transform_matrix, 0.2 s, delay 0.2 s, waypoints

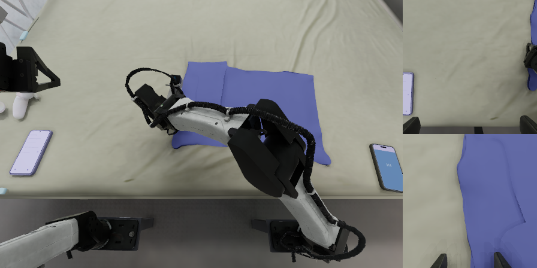R 420 98 26, 72 -9 -69, -13 -99 -1, 45. L 276 338 309, 48 0 -88, 2 -100 1, 94. Camera 60 12 545, 43 0 -91, 1 -100 1
right matrix: 0.680 -0.128 0.722 0.420 -0.095 -0.992 -0.086 0.098 0.727 -0.010 -0.686 0.026; gripper: 0.045
left matrix: 0.880 0.018 0.475 0.276 0.019 -1.000 0.004 0.338 0.475 0.006 -0.880 0.309; gripper: 0.094

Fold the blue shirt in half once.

right matrix: 0.694 -0.127 0.709 0.416 -0.081 -0.992 -0.098 0.092 0.716 0.011 -0.698 0.002
